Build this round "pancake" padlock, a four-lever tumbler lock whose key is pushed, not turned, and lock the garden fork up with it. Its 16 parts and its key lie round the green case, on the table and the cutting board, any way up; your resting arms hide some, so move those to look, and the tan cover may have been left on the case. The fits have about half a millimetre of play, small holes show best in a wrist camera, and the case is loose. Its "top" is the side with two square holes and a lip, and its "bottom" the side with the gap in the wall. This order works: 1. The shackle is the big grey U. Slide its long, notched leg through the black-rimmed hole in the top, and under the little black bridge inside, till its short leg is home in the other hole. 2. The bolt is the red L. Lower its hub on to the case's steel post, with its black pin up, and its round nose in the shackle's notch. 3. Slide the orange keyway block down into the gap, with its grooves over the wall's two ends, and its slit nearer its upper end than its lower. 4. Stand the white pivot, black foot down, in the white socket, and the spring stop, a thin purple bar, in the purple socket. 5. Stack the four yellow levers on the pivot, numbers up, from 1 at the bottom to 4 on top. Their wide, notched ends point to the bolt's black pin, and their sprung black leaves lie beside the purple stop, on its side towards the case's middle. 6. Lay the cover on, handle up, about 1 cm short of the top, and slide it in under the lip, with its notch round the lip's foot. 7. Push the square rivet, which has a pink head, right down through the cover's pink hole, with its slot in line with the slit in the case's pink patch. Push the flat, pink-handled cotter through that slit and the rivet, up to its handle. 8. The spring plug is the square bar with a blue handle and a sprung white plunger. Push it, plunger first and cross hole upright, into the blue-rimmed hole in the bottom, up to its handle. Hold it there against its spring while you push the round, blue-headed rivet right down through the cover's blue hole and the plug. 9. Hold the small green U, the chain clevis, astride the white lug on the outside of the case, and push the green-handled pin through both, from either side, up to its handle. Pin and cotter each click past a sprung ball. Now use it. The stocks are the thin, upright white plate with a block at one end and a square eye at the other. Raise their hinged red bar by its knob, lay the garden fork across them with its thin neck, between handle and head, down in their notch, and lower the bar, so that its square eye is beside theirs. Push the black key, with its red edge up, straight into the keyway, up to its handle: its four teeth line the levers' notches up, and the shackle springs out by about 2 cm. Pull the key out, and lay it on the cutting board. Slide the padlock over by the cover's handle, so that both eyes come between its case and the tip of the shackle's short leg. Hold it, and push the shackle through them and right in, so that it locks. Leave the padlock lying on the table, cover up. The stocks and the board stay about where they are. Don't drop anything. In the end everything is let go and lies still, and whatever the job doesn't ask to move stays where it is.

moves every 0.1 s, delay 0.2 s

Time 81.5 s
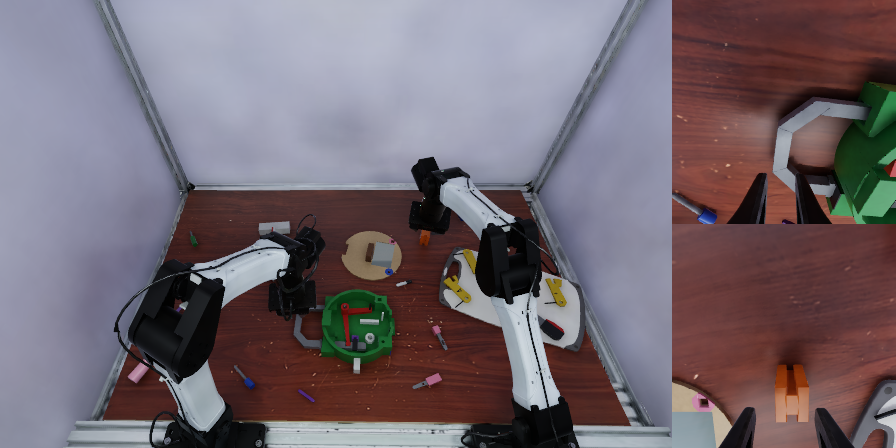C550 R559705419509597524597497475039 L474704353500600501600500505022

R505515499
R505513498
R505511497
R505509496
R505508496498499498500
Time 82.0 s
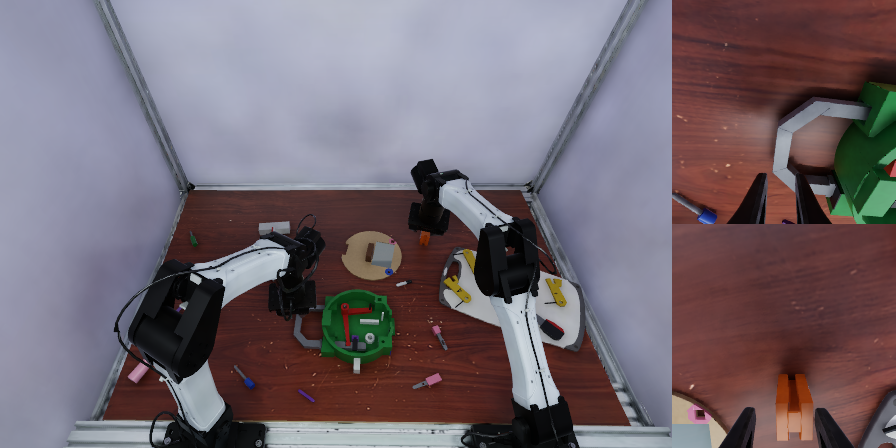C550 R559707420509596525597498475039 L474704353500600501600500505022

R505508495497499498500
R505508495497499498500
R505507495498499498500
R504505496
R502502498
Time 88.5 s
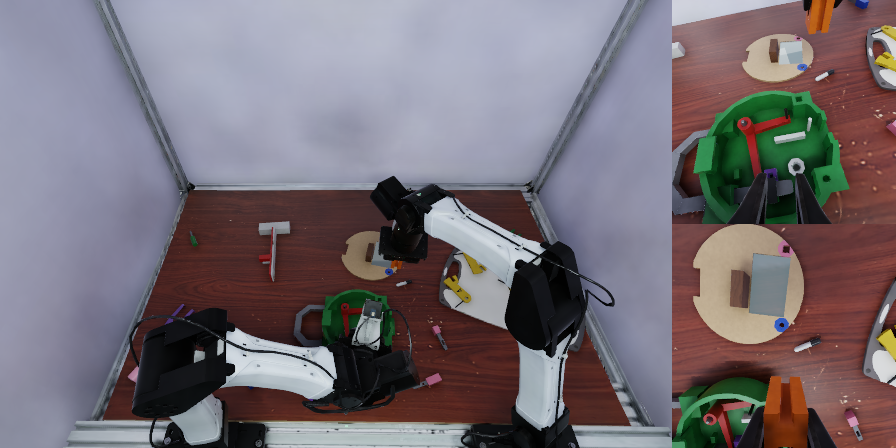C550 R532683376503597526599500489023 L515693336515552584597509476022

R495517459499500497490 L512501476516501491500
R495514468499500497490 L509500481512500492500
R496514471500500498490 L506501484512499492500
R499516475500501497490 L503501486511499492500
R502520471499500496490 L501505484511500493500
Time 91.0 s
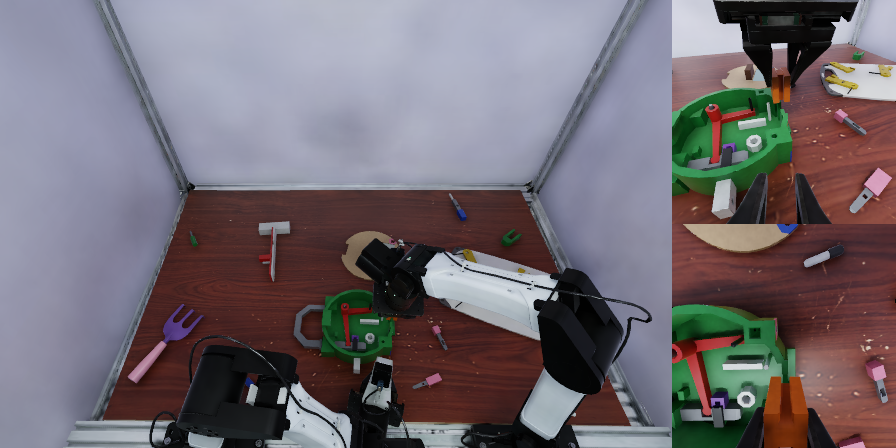C550 R529695352505597525600497492023 L522698320527524593596502472022

R500503500
R500502500
R500502499
R500502500
R500502500
R500502500
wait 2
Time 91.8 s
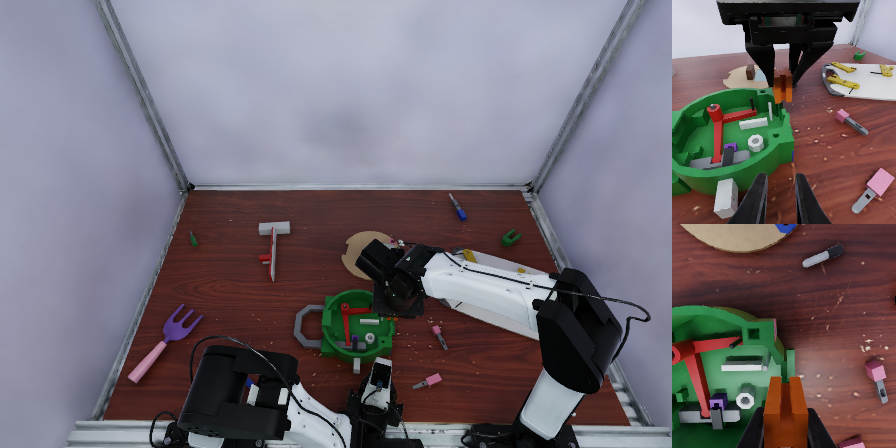C550 R529696352505597525600497492023 L522699320526524594596502472022

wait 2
R500502500499498500490
R500505500499497501490
R500506500499497501490
R500508500
R499509499
R499507499
R499506499
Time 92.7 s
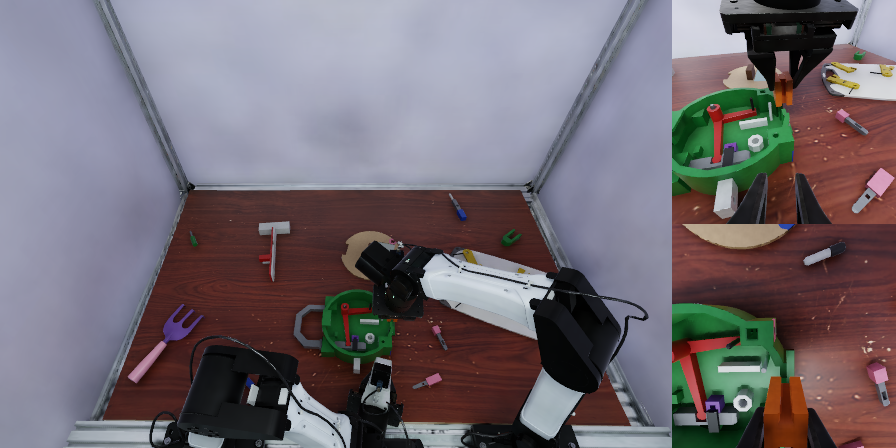C550 R529697352505597525600496493023 L522699320526524594596502472022

R499503500
R499503500
R499503499
R499503499
R500502499
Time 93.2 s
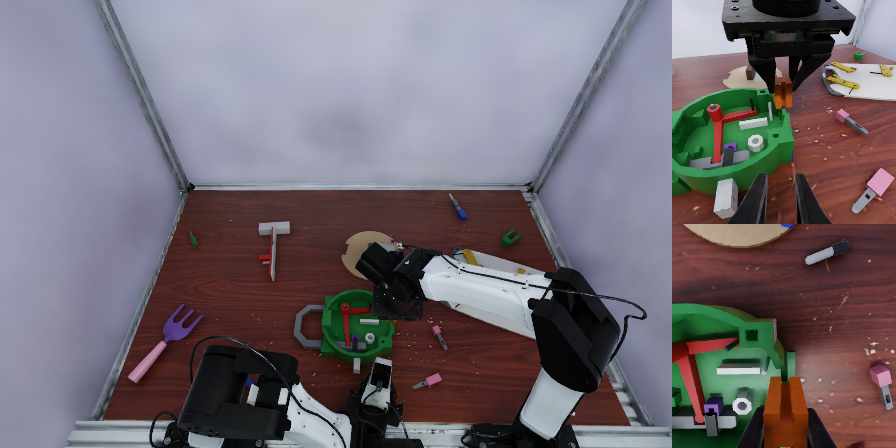C550 R529698352505597525600497494023 L522699320526524594596502472022

hold
hold
hold
hold
hold
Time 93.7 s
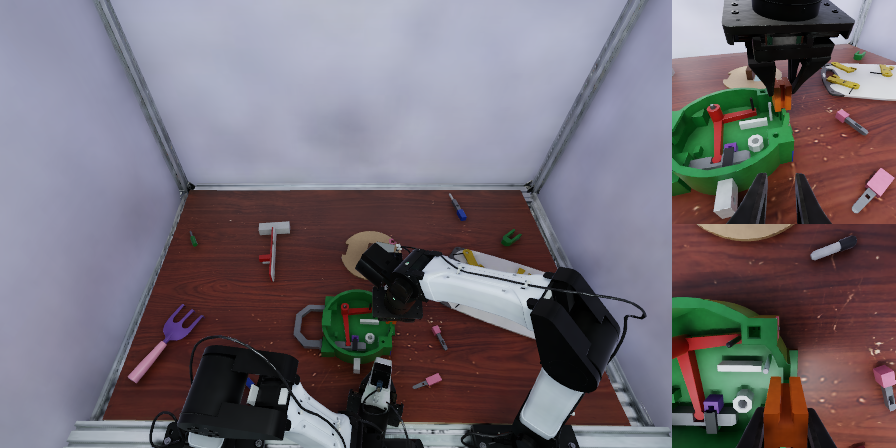C550 R528699352504597524600497495023 L522699320526524594596502472022

hold
hold
hold
R501499501
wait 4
R499501499
R498503499
R498504499
R498505499
R498505499
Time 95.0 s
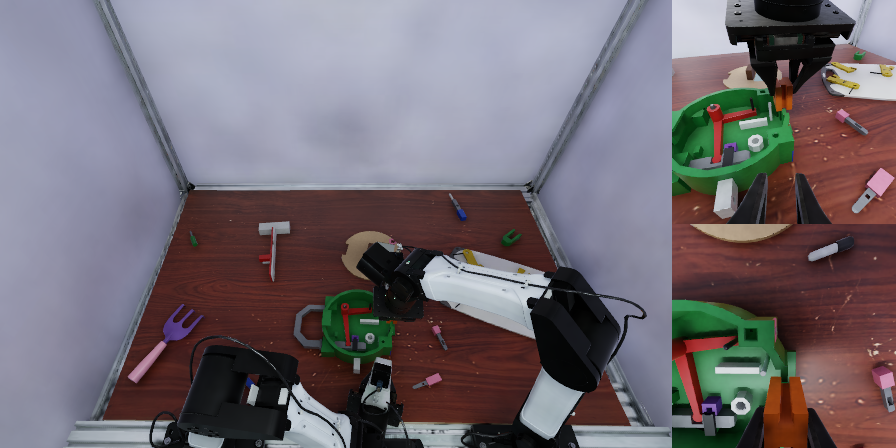C550 R529699352504597524600497495023 L522699320526524594596502472022

R498504499
R499504499
R499504500
R499504499
R499504499
R499503500
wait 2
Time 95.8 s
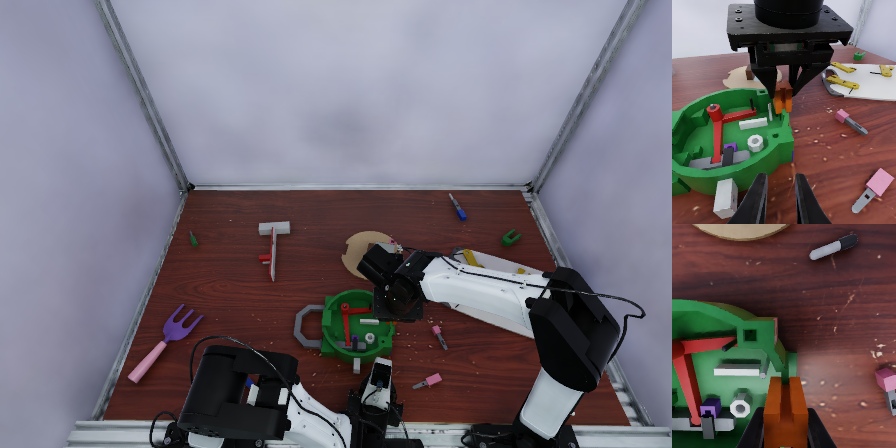C550 R529700352504597524600498495023 L522698320526524594596502472022

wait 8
R499501501
R499504501500500499490
R500505500
R500508500
R500509500
R501508500
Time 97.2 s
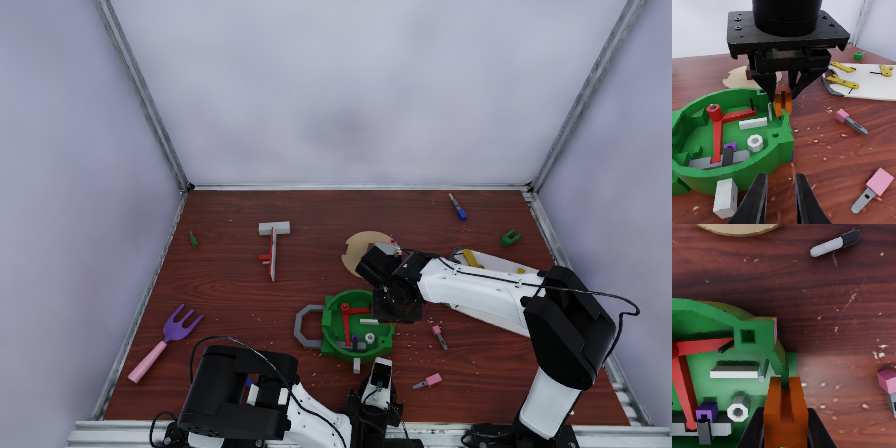C550 R529701352505597523600496495023 L522699320527524593596502472022

R501507499
R501506499
R501506499
R501506499
R501506499
R501504499
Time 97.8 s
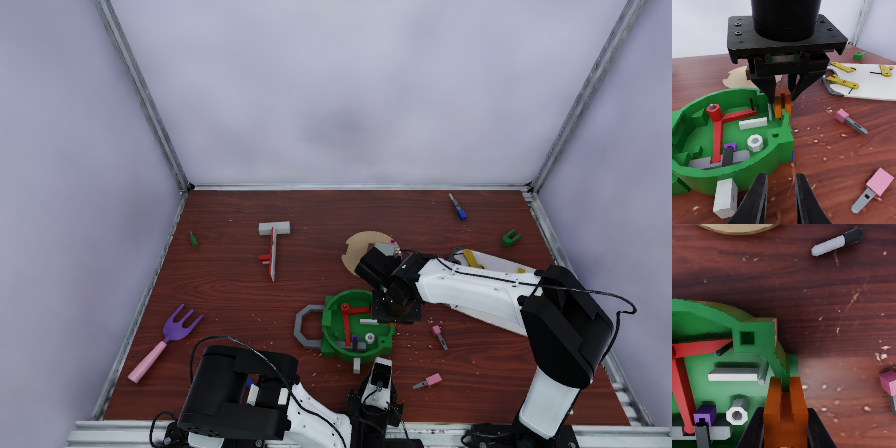C550 R529702352505597524600496495023 L522699320527524593596502472022

R501503499
hold
hold
hold
hold
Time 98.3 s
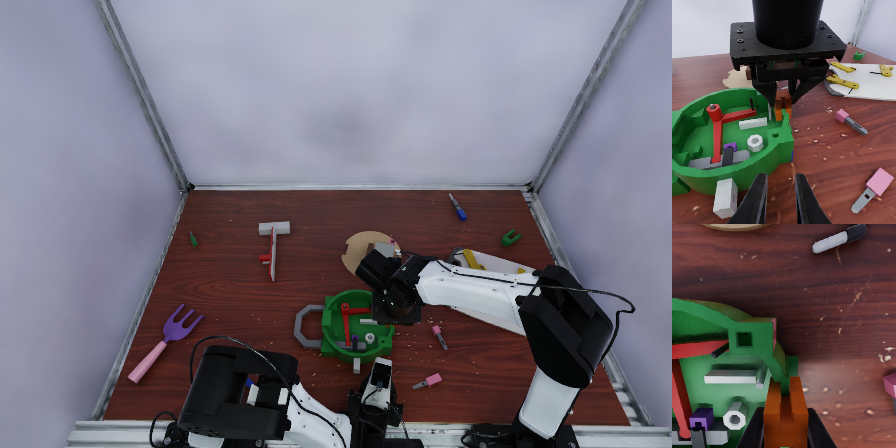C550 R529704352505597524600496495023 L522699320527524593596502472022

R501503500
R501506500
R501508500
R500509500
R500506500
R501504500
hold
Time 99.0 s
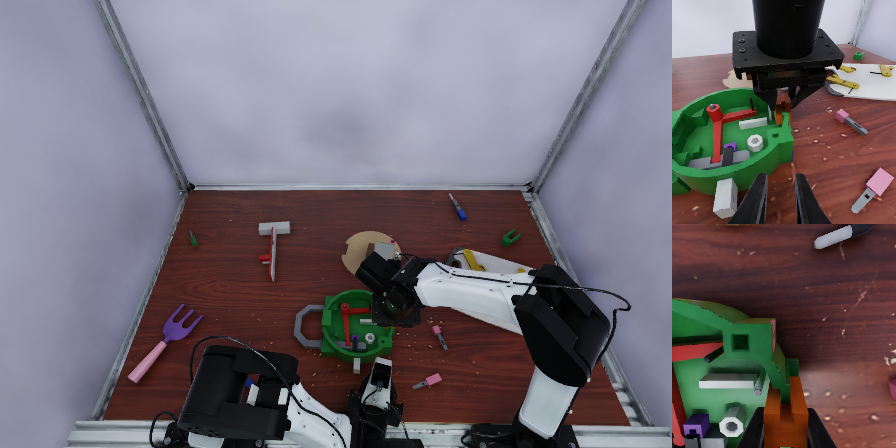C550 R529706352505597524600496495023 L522699320527524593596502472022

hold
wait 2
R501503500
R501506500
R501505500
R501507500
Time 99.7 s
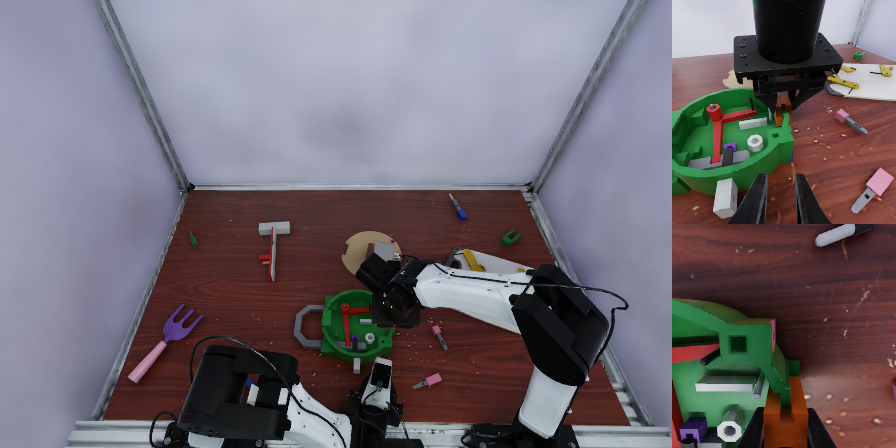C550 R529707352505597524600496495023 L522699320527524593596502472022

R501508500
R500507500
R500504500
hold
hold
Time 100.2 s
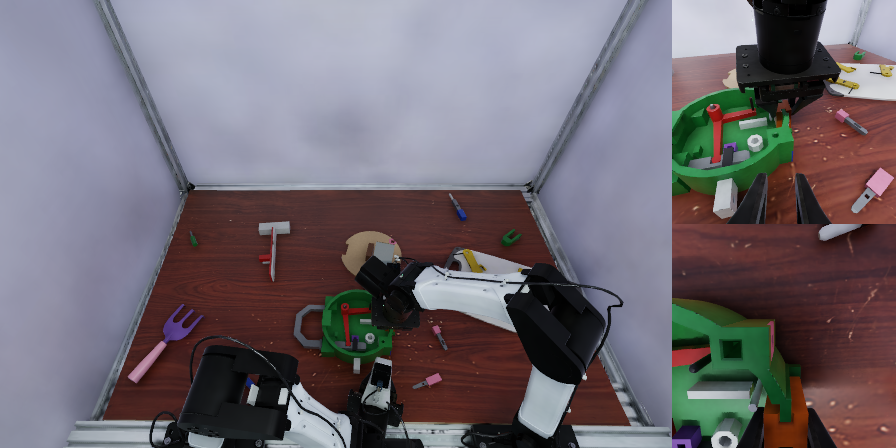C550 R529709352505597524600496495023 L522699320527524593596502472022

R501502500
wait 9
R500502499500500500519
R500501499500500500519
R500501499500500500517
R499496501
R497493502
R497493502
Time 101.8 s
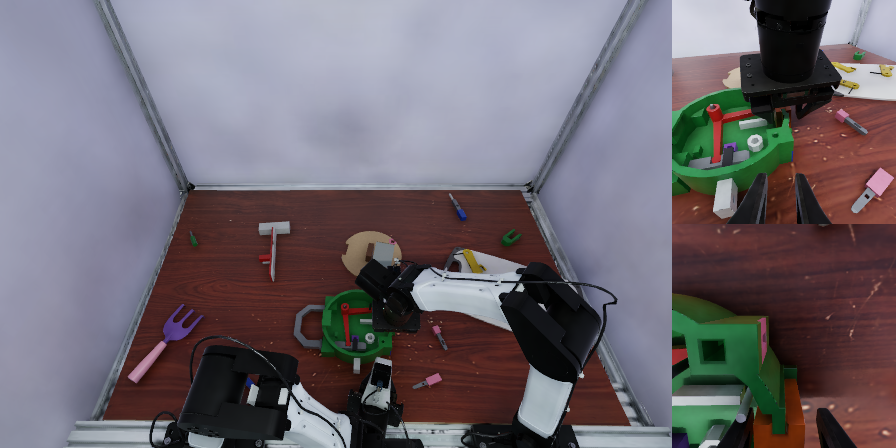C550 R530711351507597522600494495041 L522699320527524593596502472022

R497493502
R497493502
R497493502
R497493502
R498487500
R499482498
R499471495
R499464492500501500500
R502469499498509501500
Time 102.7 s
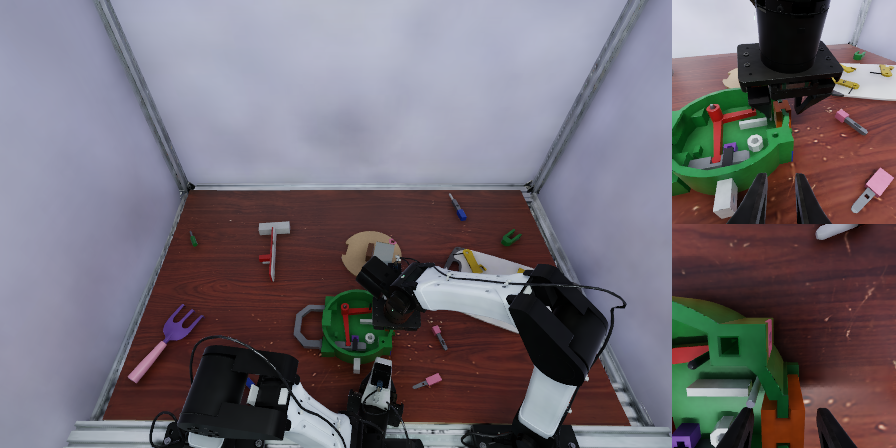C550 R529706352504597525600497495041 L522699320527524593596502472022

R506479507496516501500
R510491515494522501500
R512499518492525502500
R513507519490527502500
R512511517490527502500
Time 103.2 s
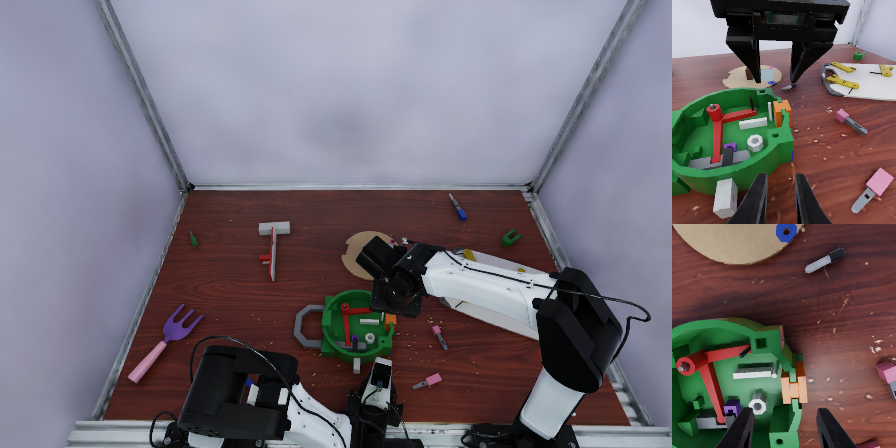C550 R528694356502597525598503478041 L522699320527524593596502472022

R511511517490527502500
R510511517491527503500
R511513518491527503500
R513515518490527503500
R513517518490527502500
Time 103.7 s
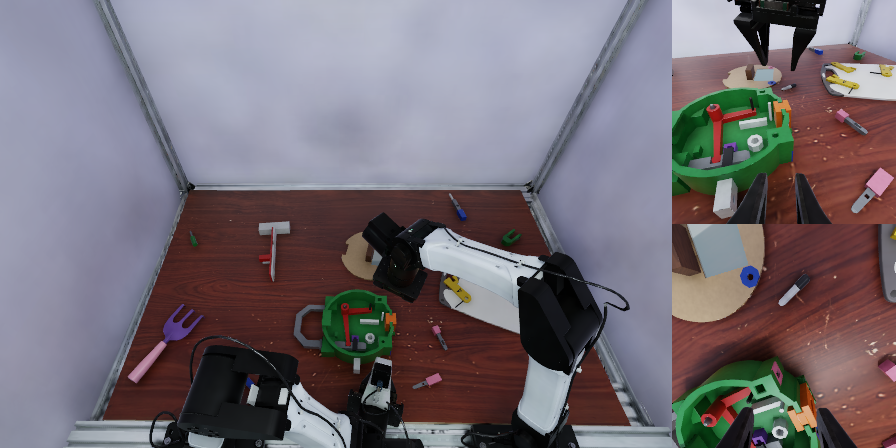C550 R532694366504598518585507447041 L522699320527524593596502472022

R513519517490527502500
R514521516489527502500
R515522515489527502500
R516523514489527502500
R515523511490524501500
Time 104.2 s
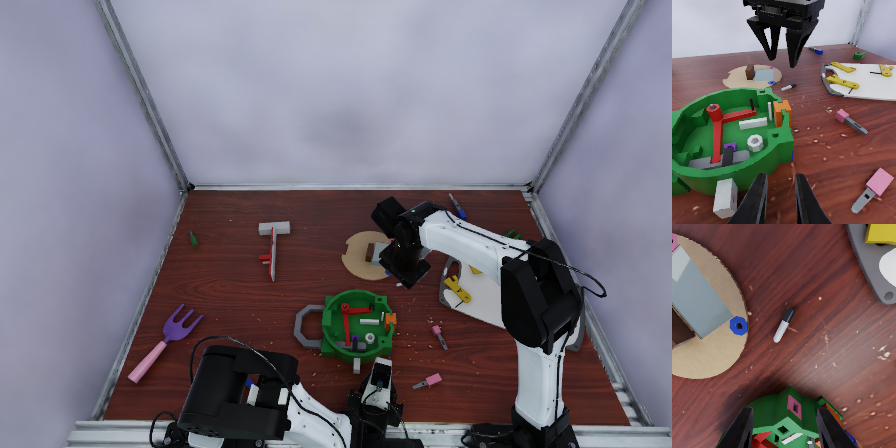C550 R537697375504599511562506422041 L522699320527524593596502472022

R513521507490520501500
R511520504491516500500
R510519502491514500500
R509518501492512500500
R508518500492511499500
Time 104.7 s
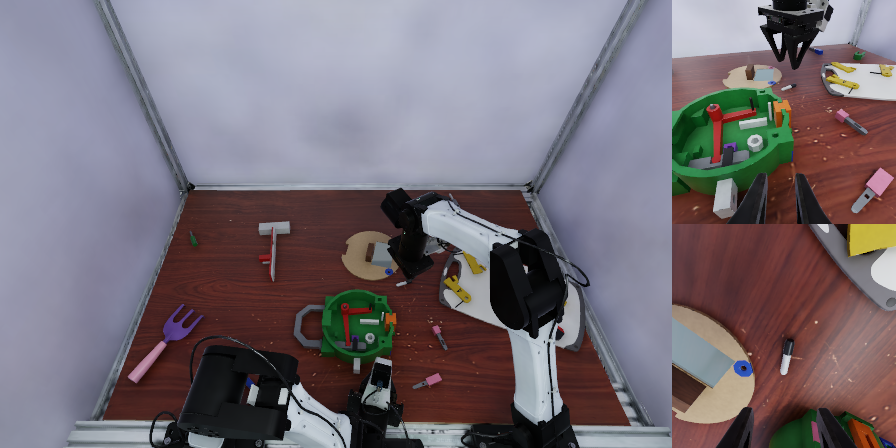C550 R541701381503600505542504409041 L522699320527524593596502472022

R507517498493509499500
R507517498492508499500
R508518498492508499500
R509518499492508499500
R508517497493506499500
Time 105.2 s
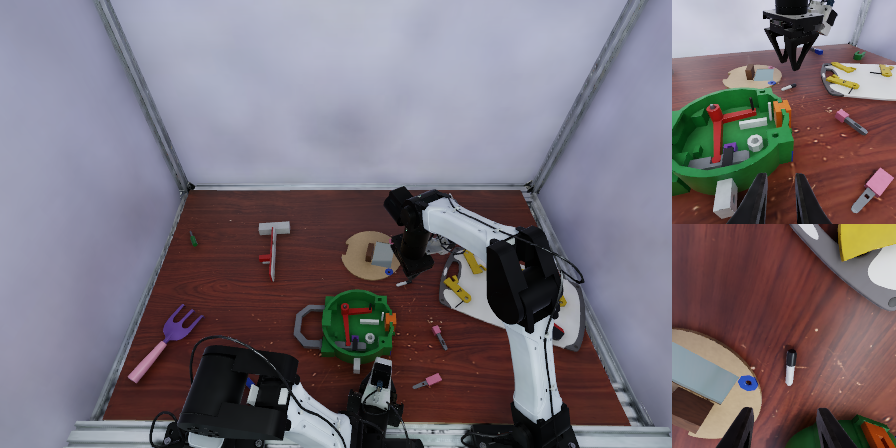C550 R542703383502600503532502405041 L522699320527524593596502472022

R506515495493504499500
R504513494494502499500
R504513494494502499500
R504513494494502499500
R504513494494502499500
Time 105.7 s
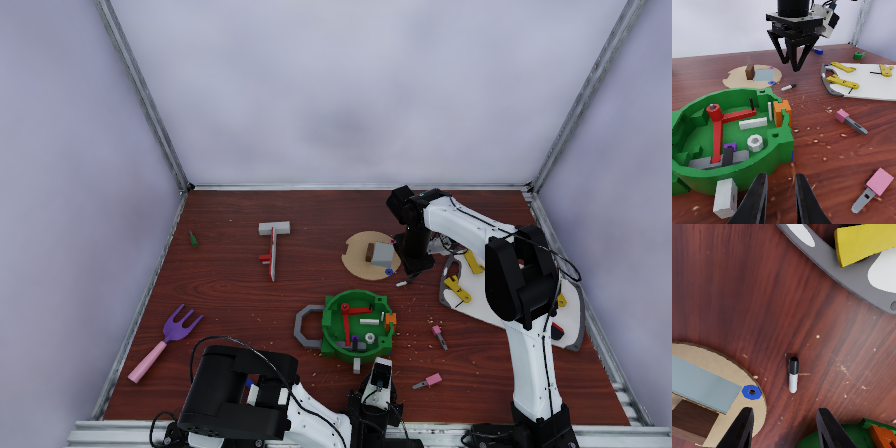C550 R544703384502600502529502404041 L522699320527524593596502472022

R504512495494501499500
R503508496496501499500
R501503498
hold
hold
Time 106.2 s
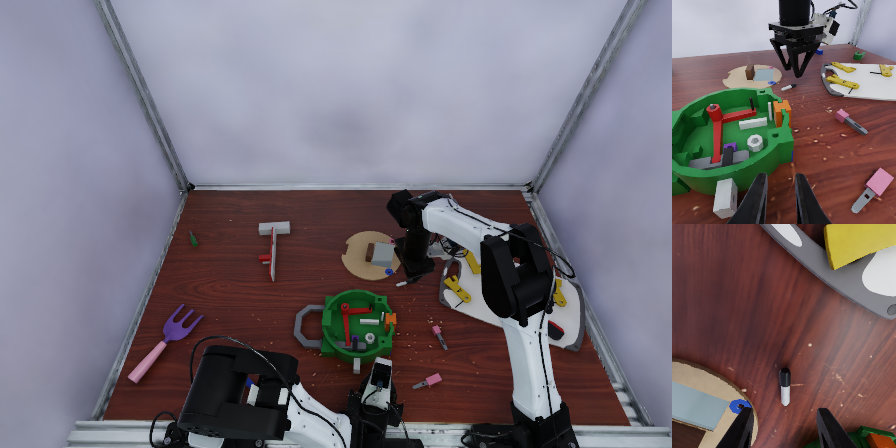C550 R545707382503600497527496404041 L522699320527524593596502472022

hold
hold
R500507500500499500484
R500513501500499500484
R500514501500499500491
R501518500
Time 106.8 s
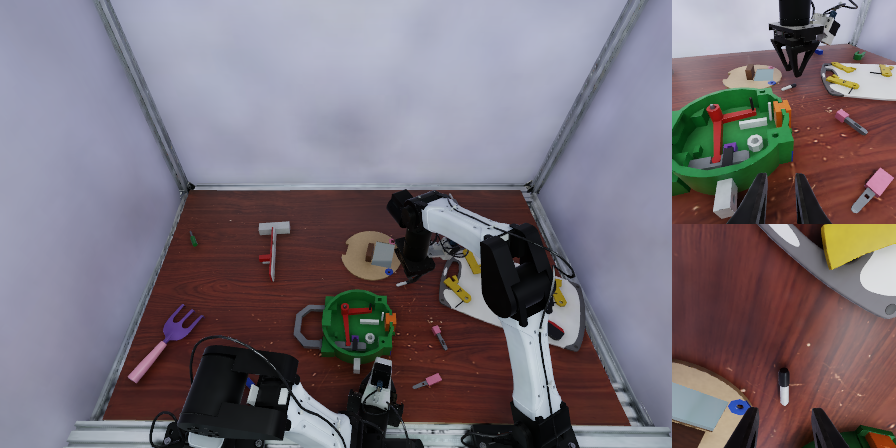C550 R544707382503600497527496404026 L522699320527524593596502472022

R502521498
R502521498
R502517499
R502516500
R502516499
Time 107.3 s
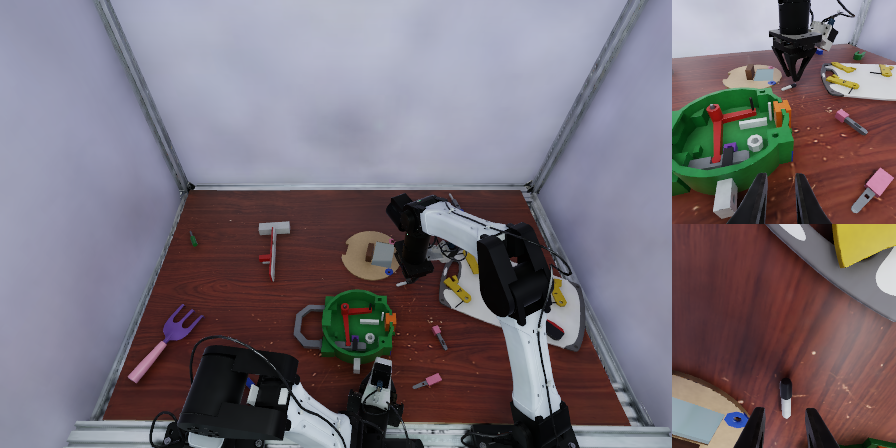C550 R544711382503600497527496404026 L522699320527524593596502472022

R502517499
R503518498
R502515498
R502512498
R502510498
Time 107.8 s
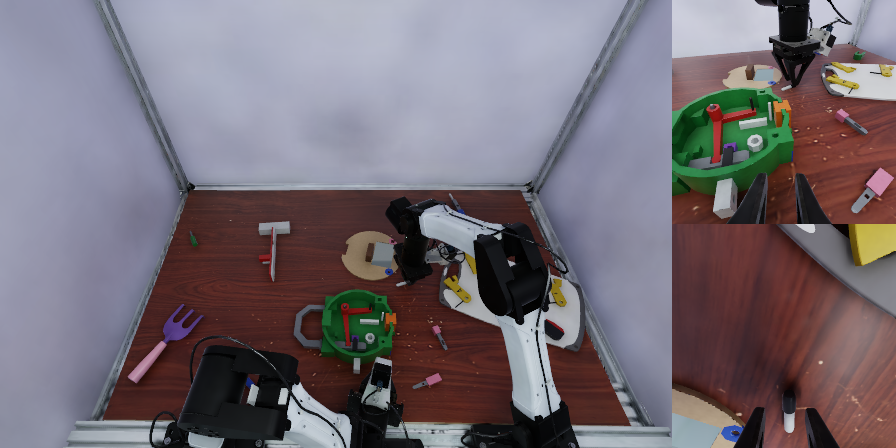C550 R544714383502600497527497404026 L522699320527524593596502472022

R502509498
R503509498
R503509497
R503508497
R502505498
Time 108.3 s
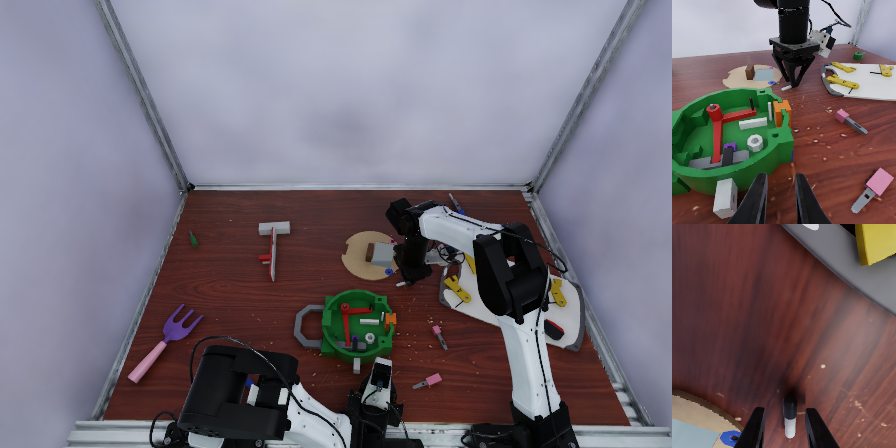C550 R545715383502600497527497404026 L522699320527524593596502472022

hold
hold
hold
hold
hold
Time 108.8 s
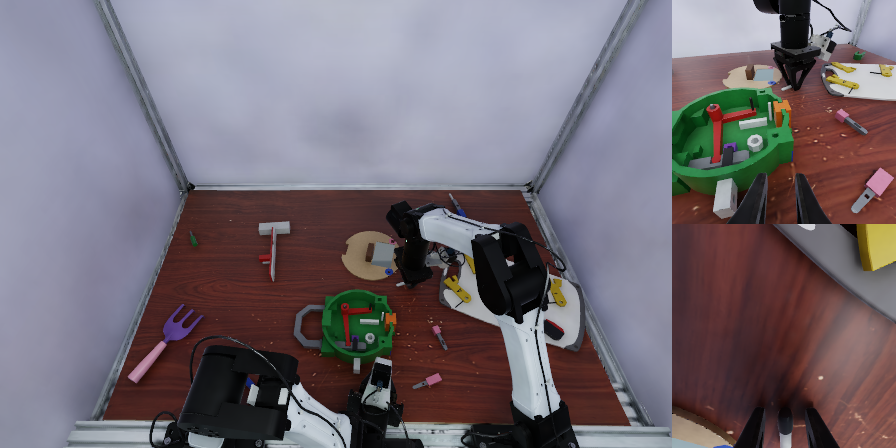C550 R545716382503600497527496404026 L522699320527524593596502472022

R500500500500500500475
R500500500500500500475
R500500500500500500492
R500500500500500500492
R500500500500500500492
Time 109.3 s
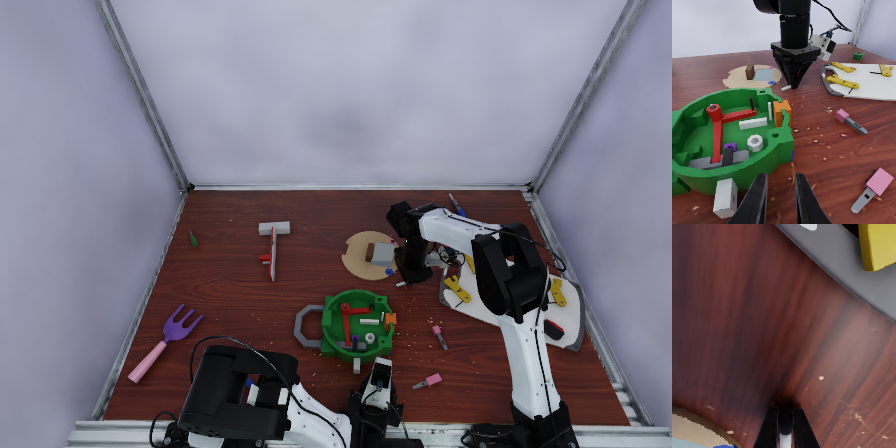C550 R545716382503600497528496404009 L522699320527524593596502472022

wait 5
R500489500 L500500504499500502522
R500478499 L501500508497500504522
R489468496500500507493 L502498515494501509512
R478459494501500514493 L503496520491502512500
R468456491502499521493 L503492526488504516500
R462454489503499525493 L504490528486507519500
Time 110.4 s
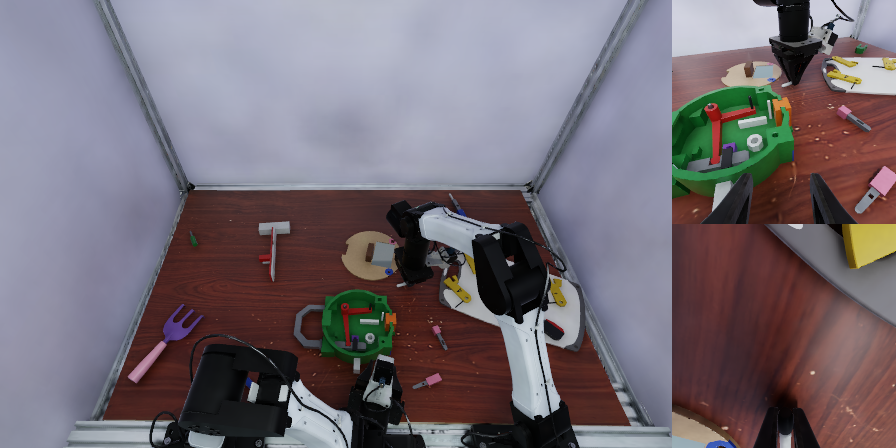C550 R544715380500600493528494404009 L522699323525529592596507472043

R461458486502499527493 L502488528485511521500
R460463485501499528493 L500489527484513522500
R459464485500498529493 L497487525483517521500
R457462486501497529493 L496485523483519520500
R457458486501497530493 L492481521484522519500
